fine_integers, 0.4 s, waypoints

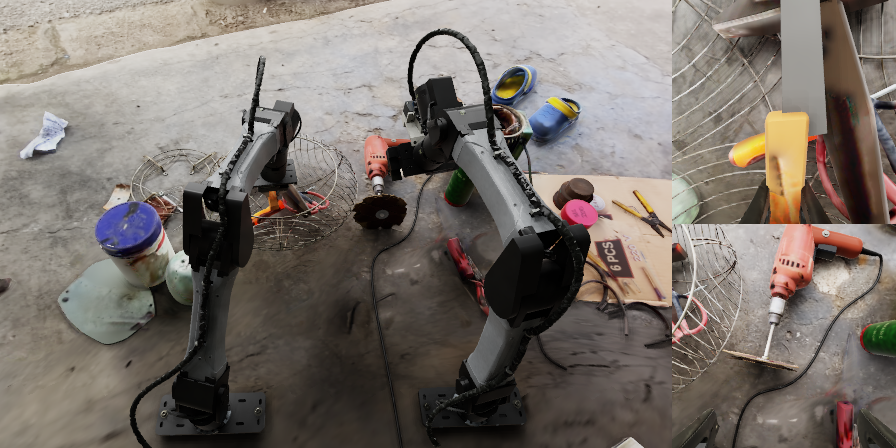R 427 -155 233, 46 11 -88, 22 -98 0, 92. L 469 155 105, 14 14 -98, 20 -97 -11, 20. Camera -147 36 861, 57 -3 -82, -3 -100 2
42722,-15480,23346,-29757,-3277,-7482,9215,46858,15471,10548,-29950,-2893,-2242,2008

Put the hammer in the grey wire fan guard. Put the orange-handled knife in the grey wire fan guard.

42882,-15485,23757,-29701,-3280,-7726,9320,46597,15589,10156,-29844,-2970,-2047,0
